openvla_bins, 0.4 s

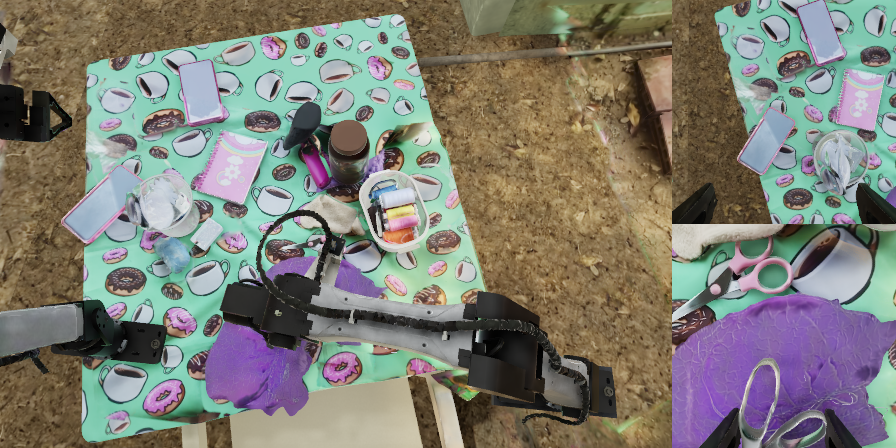R -29 126 758, 13 -1 99, 92 37 -12, 55. L -429 -149 608, 7 -12 99, 100 8 -6, 93. Camera 810, -1 -33 -94

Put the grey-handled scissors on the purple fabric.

128 131 136 128 128 128 133 128 128 128 128 128 128 255
